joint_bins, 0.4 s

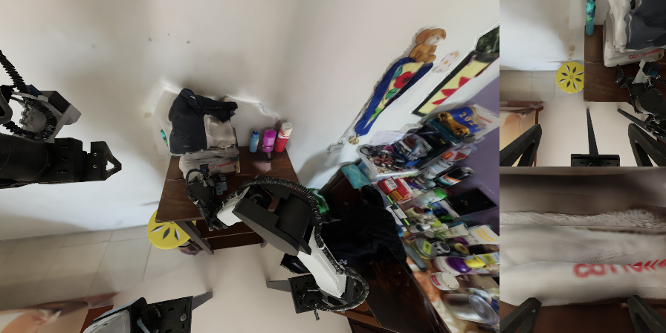R joints 51 134 70 41 44 17, 430 105 33, 95 9 -29, 9 -100 0, 94. L joints 12 76 99 -83 5 10, 277 292 317, 51 1 -86, 1 -100 -1, 94. Camera 53 12 575, 60 -14 -79, -14 -99 6

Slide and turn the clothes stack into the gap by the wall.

129 132 137 121 130 129 255 128 128 128 128 128 128 255
